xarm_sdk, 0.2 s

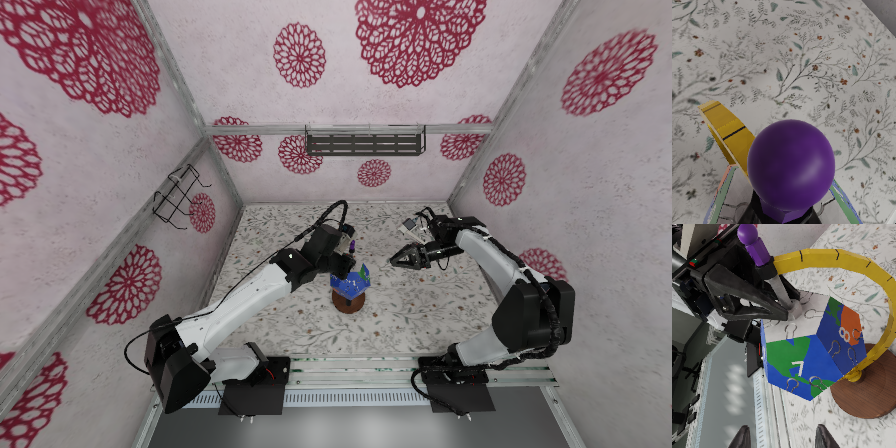R 254 -121 244, -13 94 -31, 66 -15 -73, 36. L 266 13 225, 40 -60 -69, -63 -73 27, 23. Camera -56 59 799, 64 0 -77, 0 -100 0
right.set_servo_cartesian([254.1, -120.6, 244.2, -112.8, -37.3, 22.0])
right.set_gripper_position(326)
left.set_servo_cartesian([265.6, 13.0, 224.8, 158.6, -42.1, -26.1])
left.set_gripper_position(209)

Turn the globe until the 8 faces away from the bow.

right.set_servo_cartesian([253.9, -120.6, 244.4, -112.7, -37.2, 22.0])
left.set_servo_cartesian([262.5, 8.5, 225.0, 152.8, -45.3, -35.9])
left.set_gripper_position(0)
